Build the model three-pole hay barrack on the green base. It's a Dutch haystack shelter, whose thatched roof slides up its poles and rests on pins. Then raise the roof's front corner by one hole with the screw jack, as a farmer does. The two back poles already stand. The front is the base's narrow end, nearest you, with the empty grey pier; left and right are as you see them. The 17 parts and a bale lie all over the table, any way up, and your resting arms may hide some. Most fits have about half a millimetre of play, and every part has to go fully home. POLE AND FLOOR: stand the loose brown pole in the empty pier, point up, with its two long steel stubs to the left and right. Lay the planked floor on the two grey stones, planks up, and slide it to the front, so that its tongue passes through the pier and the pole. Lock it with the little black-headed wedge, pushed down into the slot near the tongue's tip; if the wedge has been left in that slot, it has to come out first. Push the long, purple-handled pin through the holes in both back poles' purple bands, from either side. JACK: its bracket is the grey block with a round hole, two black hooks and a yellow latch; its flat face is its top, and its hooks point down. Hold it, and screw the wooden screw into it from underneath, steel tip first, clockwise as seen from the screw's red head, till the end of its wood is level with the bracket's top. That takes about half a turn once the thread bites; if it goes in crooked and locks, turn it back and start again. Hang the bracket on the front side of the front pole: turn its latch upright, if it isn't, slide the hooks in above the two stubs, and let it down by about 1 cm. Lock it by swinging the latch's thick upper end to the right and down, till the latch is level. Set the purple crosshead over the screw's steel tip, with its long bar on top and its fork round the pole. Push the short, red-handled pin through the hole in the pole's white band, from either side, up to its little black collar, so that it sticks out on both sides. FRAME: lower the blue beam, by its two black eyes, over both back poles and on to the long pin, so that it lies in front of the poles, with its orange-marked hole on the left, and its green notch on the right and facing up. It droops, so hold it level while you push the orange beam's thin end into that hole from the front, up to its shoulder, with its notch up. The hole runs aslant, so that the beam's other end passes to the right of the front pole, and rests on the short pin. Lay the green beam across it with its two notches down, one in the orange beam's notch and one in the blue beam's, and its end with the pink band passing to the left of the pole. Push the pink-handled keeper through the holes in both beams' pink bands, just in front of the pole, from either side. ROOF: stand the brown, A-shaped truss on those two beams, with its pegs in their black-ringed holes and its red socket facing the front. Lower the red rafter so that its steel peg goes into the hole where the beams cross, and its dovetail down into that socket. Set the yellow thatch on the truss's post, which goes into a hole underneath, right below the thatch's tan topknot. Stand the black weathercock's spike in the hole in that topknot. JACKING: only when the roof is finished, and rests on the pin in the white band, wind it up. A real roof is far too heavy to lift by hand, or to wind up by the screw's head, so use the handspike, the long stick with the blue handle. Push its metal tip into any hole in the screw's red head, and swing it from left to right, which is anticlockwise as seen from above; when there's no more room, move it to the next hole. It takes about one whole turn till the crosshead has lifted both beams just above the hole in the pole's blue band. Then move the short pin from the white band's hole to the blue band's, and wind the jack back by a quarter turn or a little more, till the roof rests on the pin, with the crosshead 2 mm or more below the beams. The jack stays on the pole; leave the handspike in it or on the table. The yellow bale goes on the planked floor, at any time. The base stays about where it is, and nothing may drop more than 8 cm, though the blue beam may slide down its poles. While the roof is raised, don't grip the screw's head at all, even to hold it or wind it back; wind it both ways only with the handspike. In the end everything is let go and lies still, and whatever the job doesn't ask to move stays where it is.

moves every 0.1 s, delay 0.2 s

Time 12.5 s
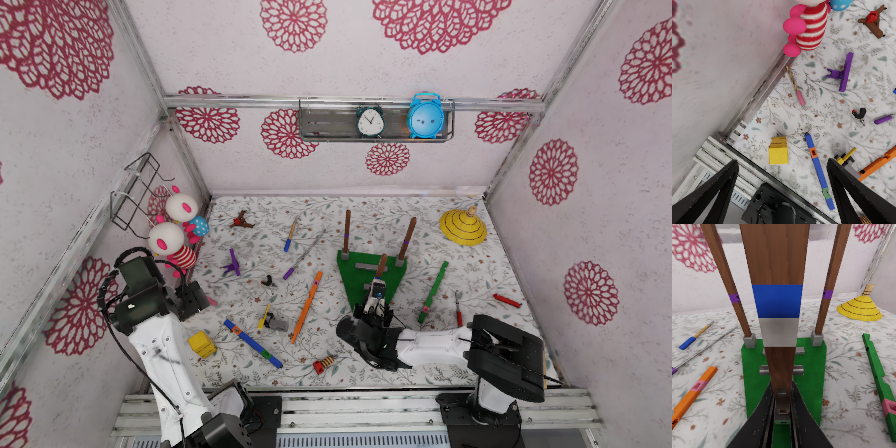C552 R529700350514524596599505485014 L407677323474590535580500560092

hold
R500502500
R499504501499500499490
R499506501
R499507501499500498490
R499507500
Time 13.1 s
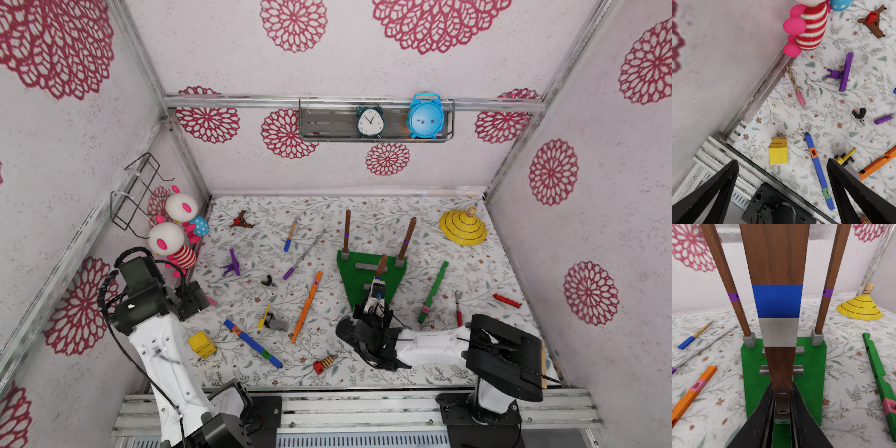C552 R529701350514524596599505485014 L407677323474590535580500560092

R498507500499499498490
R497506500
R496506501499499500490
R497509501
R497510501
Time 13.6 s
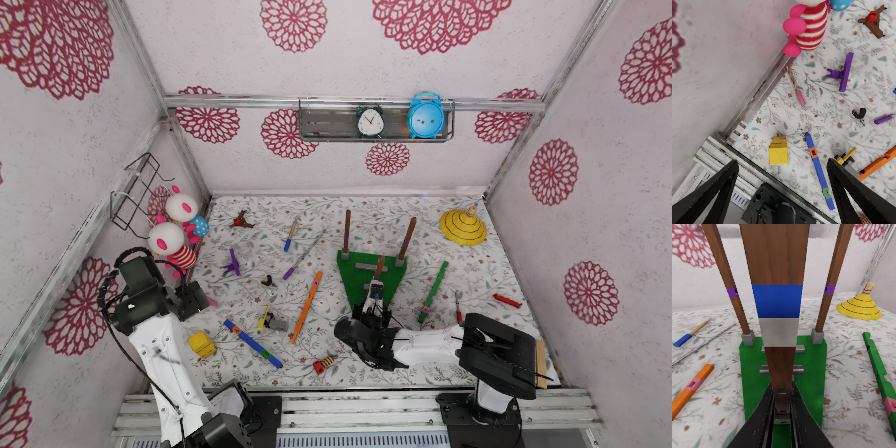C552 R529702350515524596599503484014 L407677323474590535580500560092

R497512500
R497513500
R498514500
R498516500499499503490
R499519499498498502490
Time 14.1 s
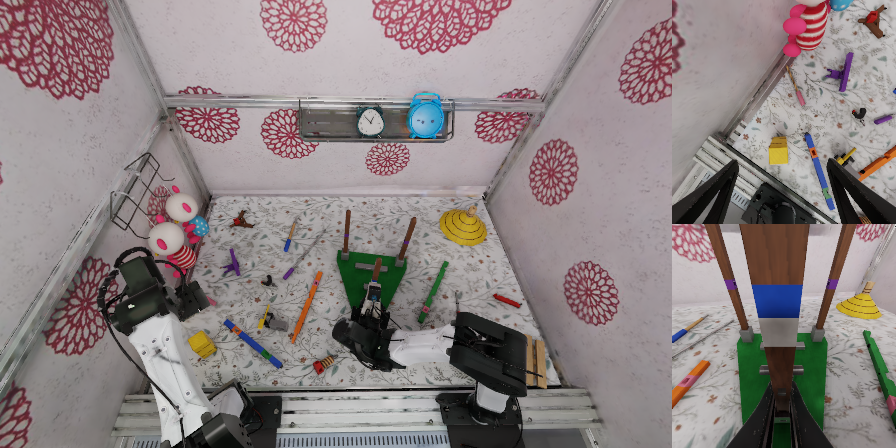C552 R529705350516523596599501484014 L407677323474590535580500560092

R500523499497498500490
R500523499496497500490
R499523499494497500490
R500522499494496500490
R500522499493496500490
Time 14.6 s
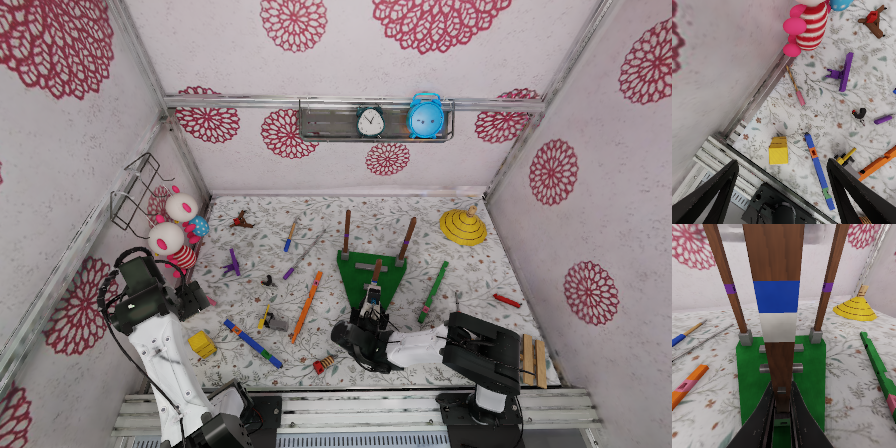C552 R529705350518519597598502481014 L407677323474590535580500560092

R500522499493496500490
R500522499493496500490
R500522499493496500490
R500522499493496500490
R500522499493496500490
R500522499493496500490
R500522499493496500490
R500522499493496500490
R500522499493496500490
R500500500500500500490
hold
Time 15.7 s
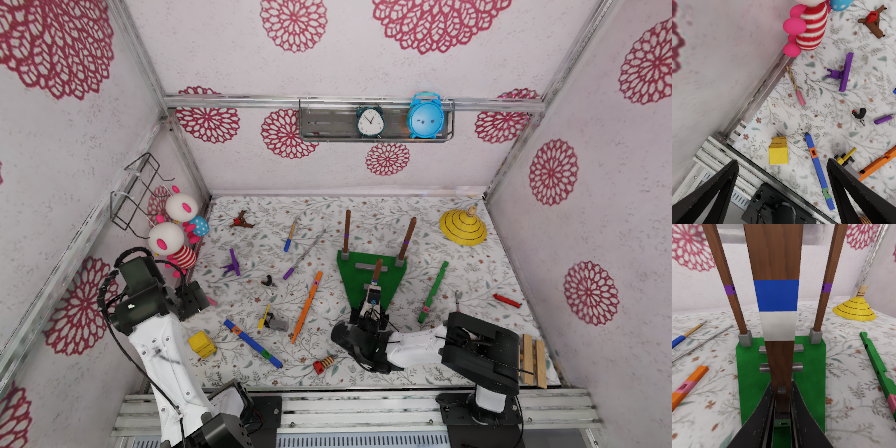C552 R529705350518518597598502481014 L407677323474590535580500560092

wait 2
R497501500498497501490
R496501501496495502490
R497503501497495502490
R498505501497496503490
R499508501497497503490
R499512501497497502490
R499515501497497502490
R498519501497497501490
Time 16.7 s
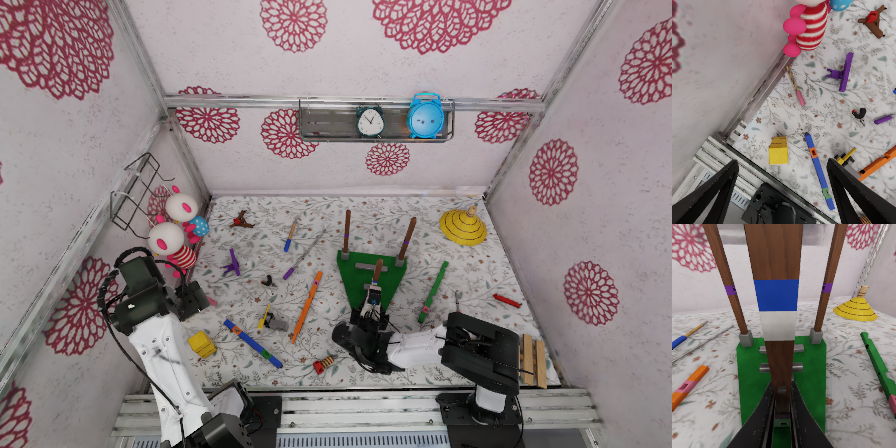C552 R529705350518518597598503482014 L407677323474590535580500560092

R499523500496497500490
R500527500495497499490
R501527500493496499490
R500527500492496499490
R500527500492495499490
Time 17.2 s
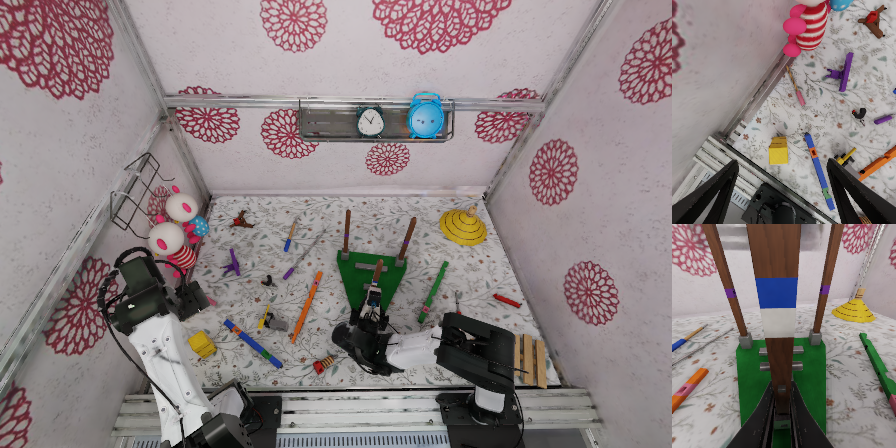C552 R529705350519515597598503480014 L407677323474590535580500560092

R500527500492495499490
R500527500492495499490
R500527500492495499490
R500527500491495499490
R500527500491495499490
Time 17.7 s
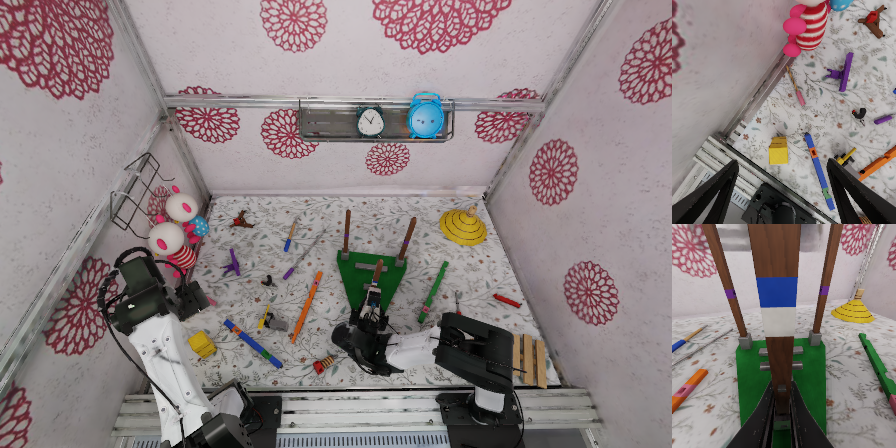C552 R529705350519514597598503480014 L407677323474590535580500560092

R500527500491495499490
R500527500491495499490
R500527500491495499490
R501527500491495499490
R500527500491495499490
R500500500500500500490
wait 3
R497502501497497500490
R496503501495495500490
R496502501496495501490
R498501501497496502490
R498505501497496502490
R498508501497496502490
R498511501497496502490
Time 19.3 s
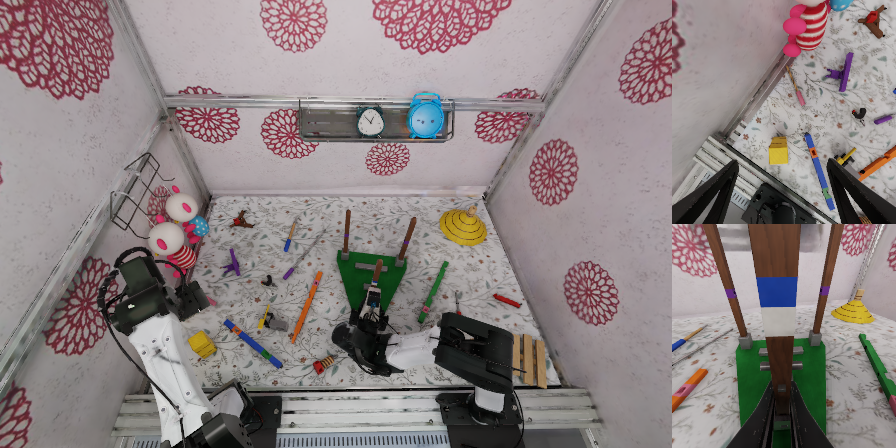C552 R529705350519514597598503480014 L407677323474590535580500560092

R498515501497497502490
R498518501496497501490
R498521501496497501490
R499525501495496500490
R499529500494496499490
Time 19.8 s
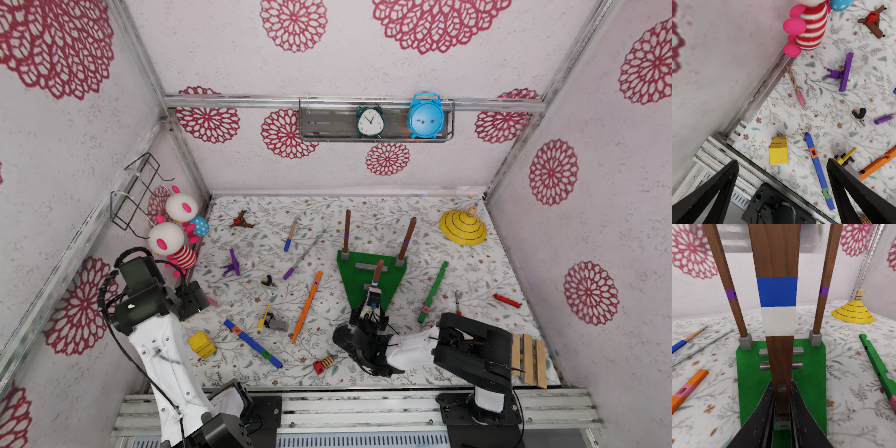C552 R529705350519513597598504480014 L407677323474590535580500560092

R499529500494496499490
R499529500493495499490
R499529500492495499490
R499529500492495499490
R499529500492495499490
